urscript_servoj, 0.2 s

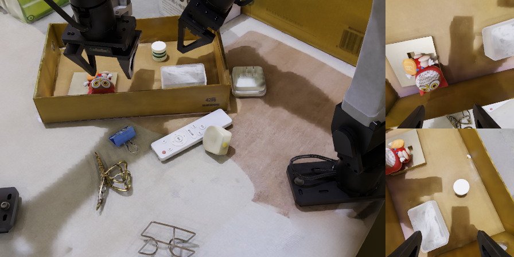R joints 28 95 63 -36 -21 -33, 295 -79 89, 13 48 -87, 91 -40 -8, 72. L joints -50 98 74 -61 1 -34, 207 61 95, 3 -6 -100, -28 -96 4, 62. Camera -328 -29 566, 64 -6 -77, -9 -100 -1
servoj([0.4879, 1.6630, 1.0981, -0.6228, -0.3617, -0.5827]) # right
rq_move(56) # right
servoj([-0.8784, 1.7138, 1.2914, -1.0714, 0.0246, -0.5994]) # left
rq_move(84) # left

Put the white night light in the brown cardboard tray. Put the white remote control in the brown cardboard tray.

servoj([0.3797, 1.5098, 1.0625, -0.8396, -0.4718, -0.7975]) # right
rq_move(18) # right
servoj([-0.9779, 1.6441, 1.3079, -1.0568, 0.0215, -0.5420]) # left
rq_move(85) # left
